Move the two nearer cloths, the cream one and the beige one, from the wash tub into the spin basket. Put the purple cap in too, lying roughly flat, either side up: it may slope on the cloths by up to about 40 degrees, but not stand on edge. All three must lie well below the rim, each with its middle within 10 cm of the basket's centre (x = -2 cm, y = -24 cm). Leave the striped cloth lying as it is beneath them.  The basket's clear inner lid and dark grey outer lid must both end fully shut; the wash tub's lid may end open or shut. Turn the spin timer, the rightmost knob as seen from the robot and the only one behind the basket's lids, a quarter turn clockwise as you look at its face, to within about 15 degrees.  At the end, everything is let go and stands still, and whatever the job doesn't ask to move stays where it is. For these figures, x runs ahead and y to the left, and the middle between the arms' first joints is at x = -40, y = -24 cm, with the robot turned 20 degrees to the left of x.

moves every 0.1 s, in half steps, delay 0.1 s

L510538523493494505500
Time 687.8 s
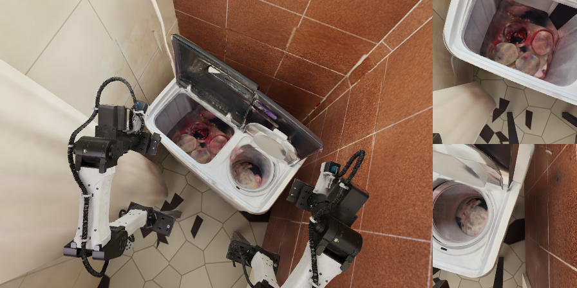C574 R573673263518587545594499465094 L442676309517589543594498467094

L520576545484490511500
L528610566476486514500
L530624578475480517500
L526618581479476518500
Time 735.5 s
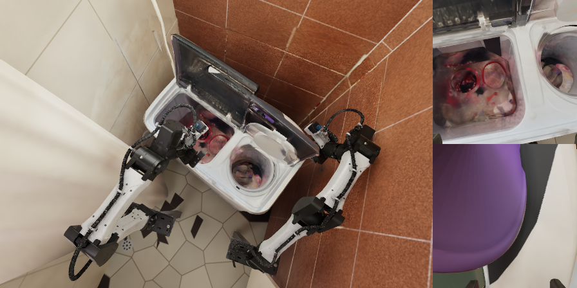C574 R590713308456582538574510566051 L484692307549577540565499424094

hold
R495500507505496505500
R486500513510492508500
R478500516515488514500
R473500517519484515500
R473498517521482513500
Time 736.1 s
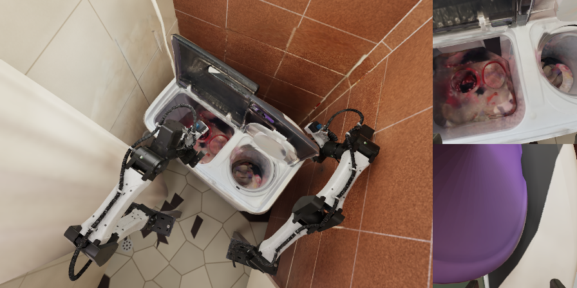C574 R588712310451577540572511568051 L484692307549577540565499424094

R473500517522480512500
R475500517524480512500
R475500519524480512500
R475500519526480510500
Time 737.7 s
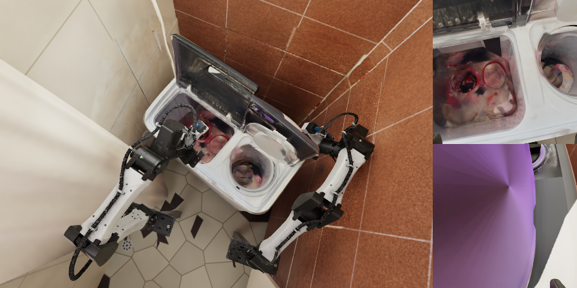C574 R582711315436562546560501580051 L484692307549577541565499424094

hold
hold
hold
hold
hold
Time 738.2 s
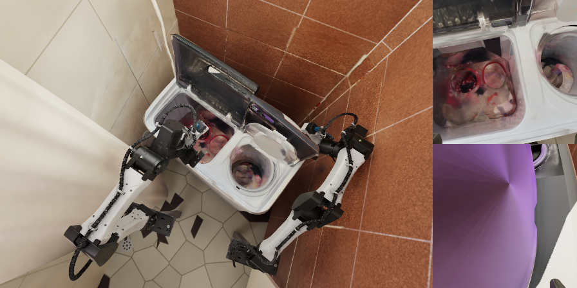C574 R582711315436562546560502580051 L484692307549577541565499424094

hold
hold
hold
hold
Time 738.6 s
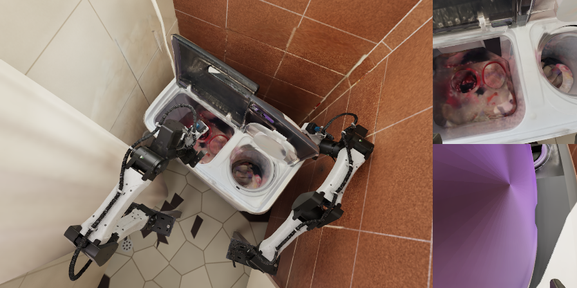C574 R582711315436562546560502580051 L484692307549577541565499424094

hold
hold
R500500500500500500460
R500500500500500500460
R500500500500500500467
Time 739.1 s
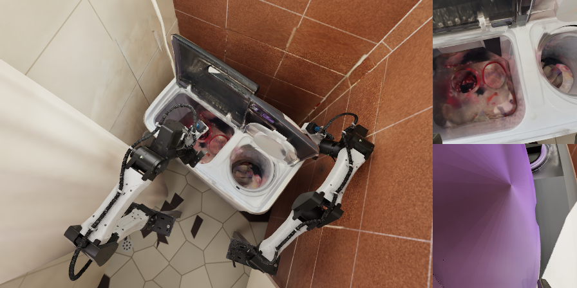C574 R582711315436562546560502580012 L484692307549577541565499424094

R500502500500500500488
hold
hold
hold
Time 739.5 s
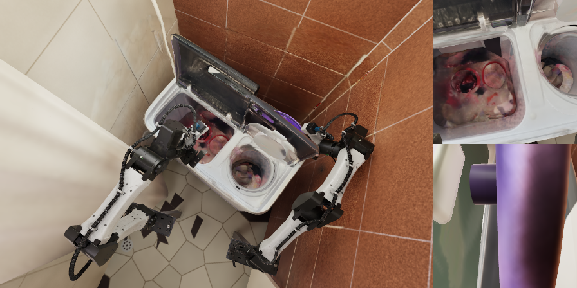C574 R582711315436562546560502580004 L484692307549577541565499424094

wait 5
R519476507494520489498
R539450513488540478498
R561428512482558469498
R579408508482570458498
R588398494483582462498
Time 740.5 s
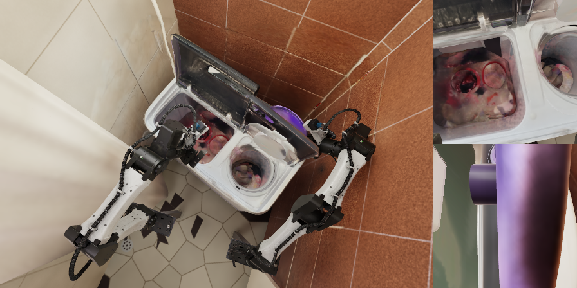C574 R587707316450570550574505567004 L484692307549577541565499424094

R588396480483590471498
R585398463483598483498
R581400451484604489498
R567410433484608499498
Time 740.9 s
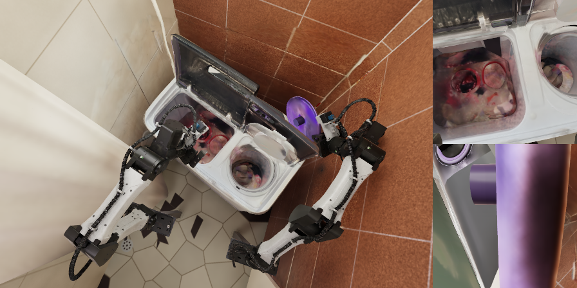C574 R595696312477581554594506533004 L484692307549577541565499424094

R559414422484610503498
R542422413485610509498
R524430408486610513498
R501448400483610517498
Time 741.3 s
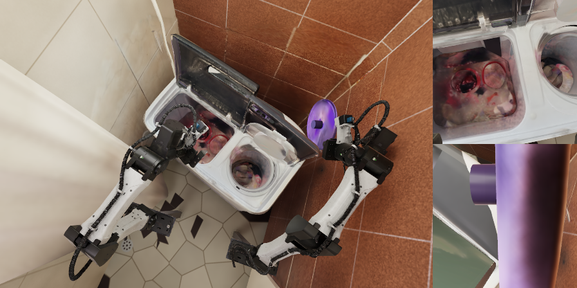C574 R599689301496587549598513484004 L484692307549577541565499424094

R486458397481610522498
R470468400481610522498
R461476403481608522498
R446488412482608524498
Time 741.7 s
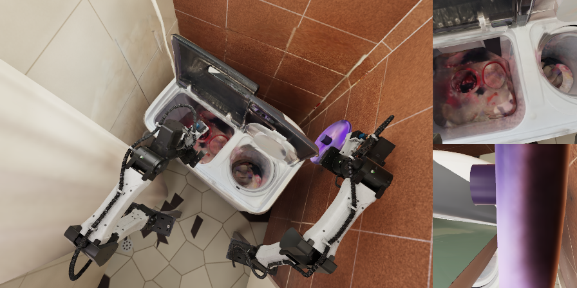C574 R594688287504593536576521438004 L484692307549577541565499424094

R441494417483608521498
R434504428481608522498
R428512438481608522498
R414520462484598523498
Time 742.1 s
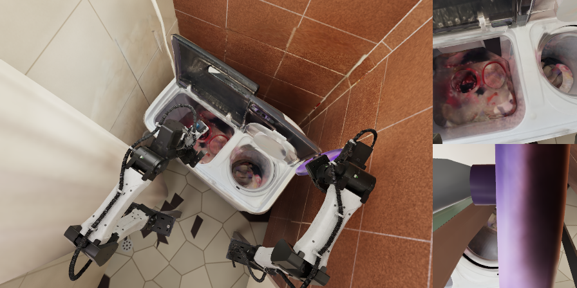C574 R581692278500597522536521409004 L484692307549577541565499424094

R401528481484590525498
R391524503488568526498
R385518518495550529498
R379508530504530532498
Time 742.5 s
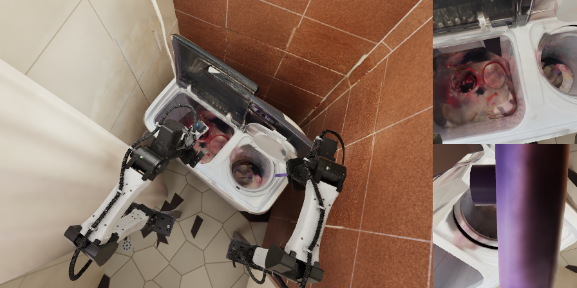C574 R562699278489599511504512401004 L484692307549577541565499424094

R377504540510516533498
R375498551516502532498
R374494559522494533498
R417492545520496521498
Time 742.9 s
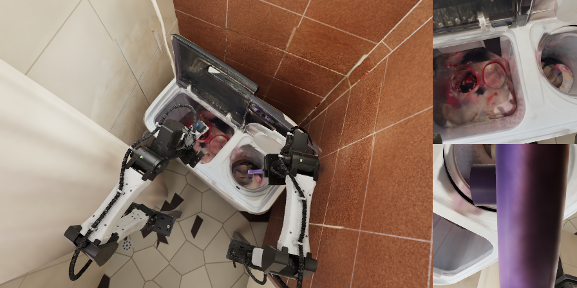C574 R540702283470595512502513401004 L484692307549577541565499424094

R461492531514502512498
R496490521511506502498
R507492515508508499498
R510494512508506497498
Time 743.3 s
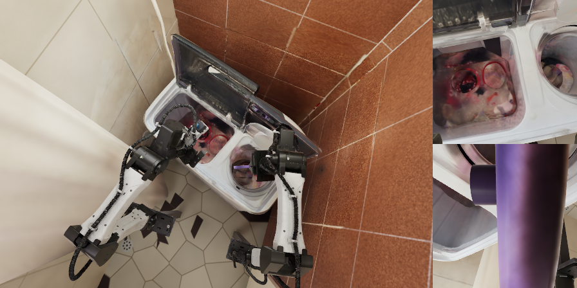C574 R533702286464592514503517401004 L484692307549577541565499424094

R510494512508506497498
R510494510506504497498
R509494505504504497498
R509496503
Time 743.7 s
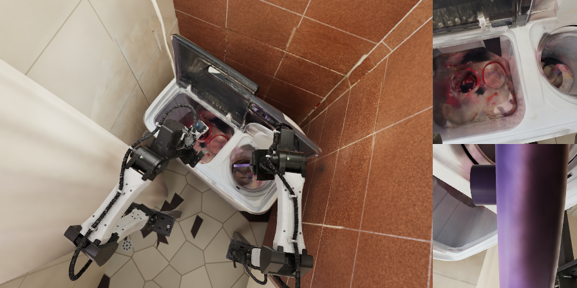C574 R534702287464592516502518402004 L484692307549577541565499424094

R506496501
R504496499
R504496497
R504496497
R502496498
R502496498
R502496500
R500496500
R500496500
R500496500
hold
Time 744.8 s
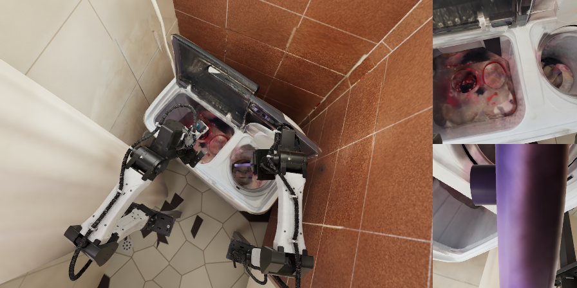C574 R534702287465592517501519402004 L484692307549577541565499424094

hold
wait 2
R497542505501500494498
R493586507502502487498
R491622508501504484498
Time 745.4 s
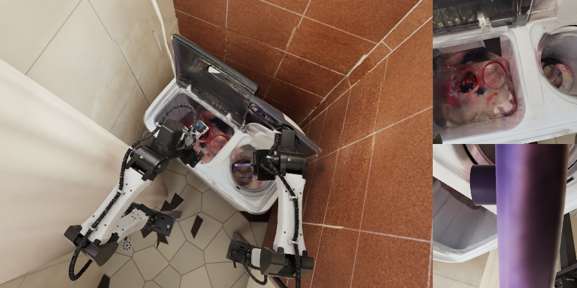C574 R535704287466592518501519402004 L484692307549577541565499424094

R489632518505504481498
R492624526515504483498
R497616531524506484498
R499610529528506487498
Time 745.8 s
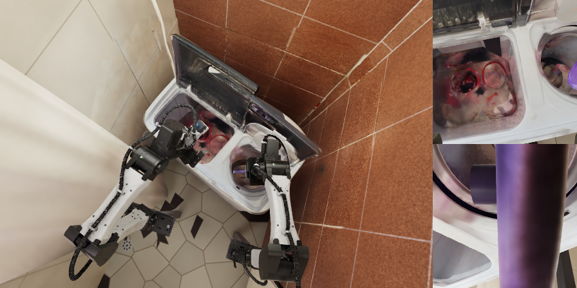C574 R533728284474595516501517401004 L484692307549577541565499424094

R497604531530504488498
R497596531535502490498
R497590531535502492498
R505584528535504492498
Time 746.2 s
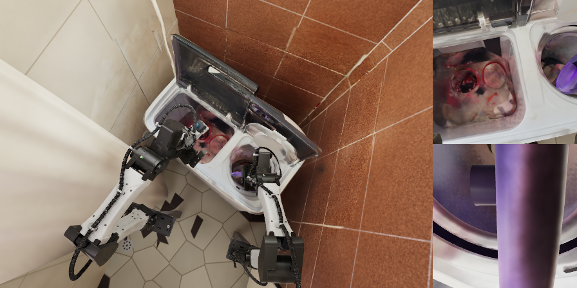C574 R531745283476594526502527404004 L484692307549577541565499424094

R508578525533506494498
R508570521530504495498
R506564523526504495498
R504558524522502496498
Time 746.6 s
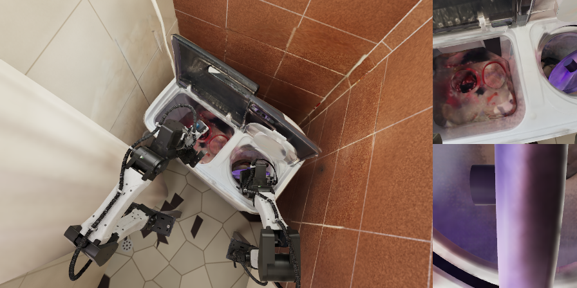C574 R532756283478590538501539408004 L484692307549577541565499424094

R503554520518502497498
R501538516514502498498
R500524514510502498498
R500514510506502499498
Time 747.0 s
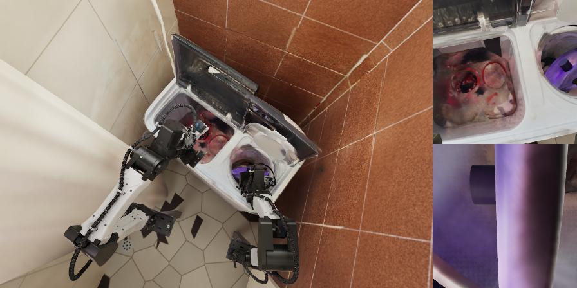C574 R532760285479587544501545411004 L484692307549577541565499424094

R501514504
R500518498500500498520
R499520496498500498520
R499518494498500498515
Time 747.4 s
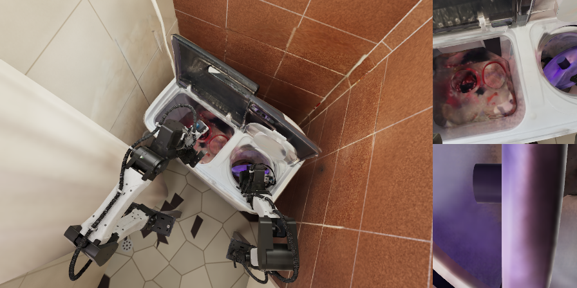C574 R532760286480586547501548412022 L484692307549577541565499424094

R499514492
R499508494
R501506494
R501506492
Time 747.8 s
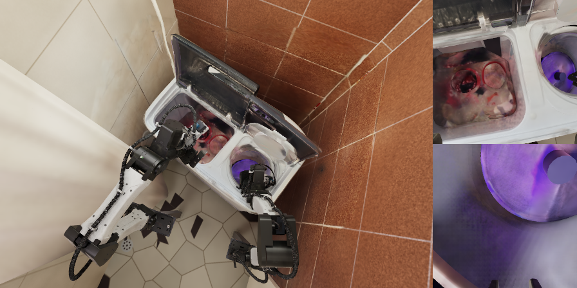C574 R533762286481586547500548412022 L484692307549577541565499424094

R499506492
R499506492
R499504492
R499504492
R499504492
R499504492
R499504492
R499504492
R499504492
R499504494
R499504494
R499504496
R499502496
R499502496
R499502496
R499502496
R499502496
R499502496
R499502496
R499502496
R499502496
R500474486
R500448476
R500408478488500500500
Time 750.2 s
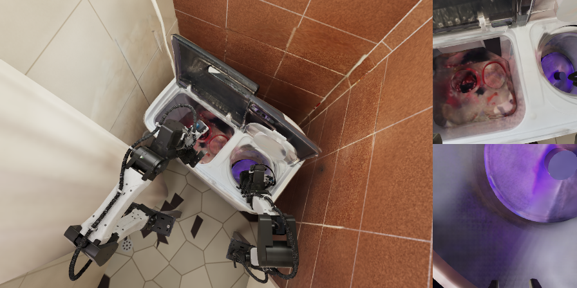C574 R533760285481587546500547412022 L484692307549577541565499424094

R499378492480500502500
R502354524474496490500
R505340542472492481500
R511358528477484459511
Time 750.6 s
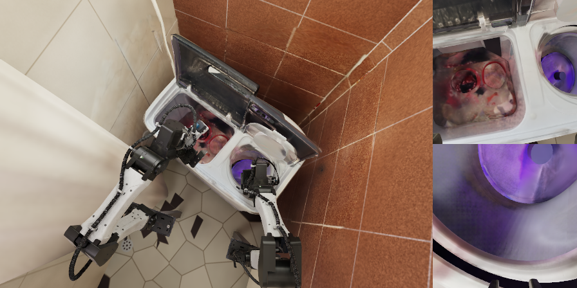C574 R532743286482593533501534406022 L484692307549577541565499424094

R519386505482478442511
R529424483485474426514
R538432487492470418508
R546422506505468412513
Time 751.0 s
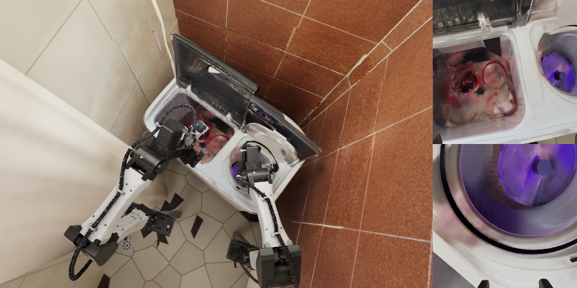C574 R532730285505597523522521405040 L484692307549577541565499424094

R551412523515466410509
R555406537523464411514
R557398545529464412509
R563386558536464416513
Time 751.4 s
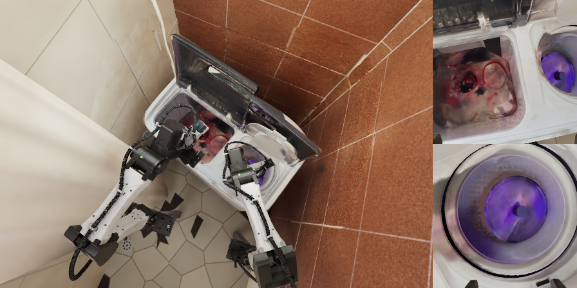C574 R537724285538588528547507412056 L484692307549577541565499424094

R565378568545464419509
R572368585554464425513
R573358603563462432509
R576348621570462437512
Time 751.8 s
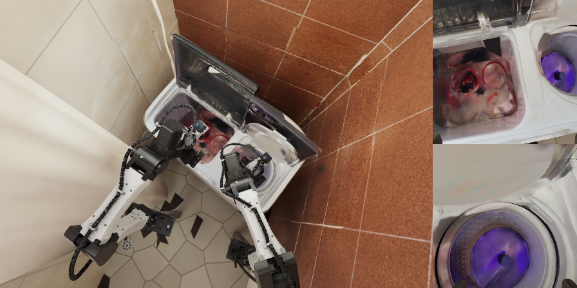C574 R545716290557568546567495426072 L484692307549577541565499424094

R584336631577462442508
R558348608568472458505
R529360582558482471500
R505374560550488483500
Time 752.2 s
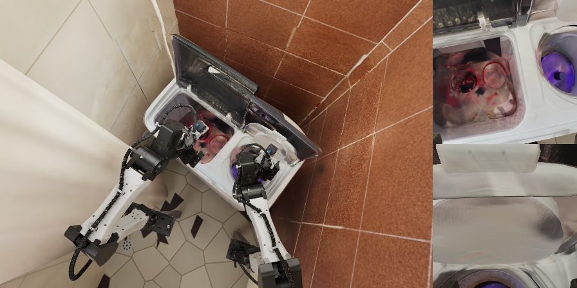C574 R555710301561547564576490436080 L484692307549577541565499424094

R499392543541492493500
R501406530536496498500
R502416524533498500500
R502418522533498500500
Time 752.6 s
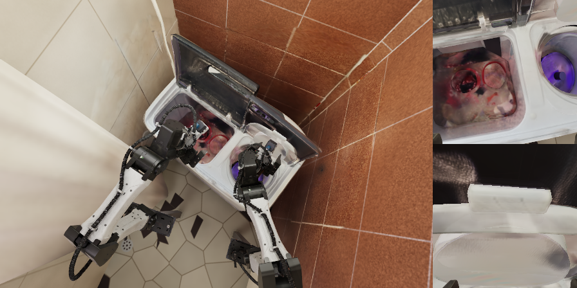C574 R555706304560542568578490438080 L484692307549577541565499424094

R502424520531500503500
R501438518527500501500
R501456516519500503500
R500470512513500502500
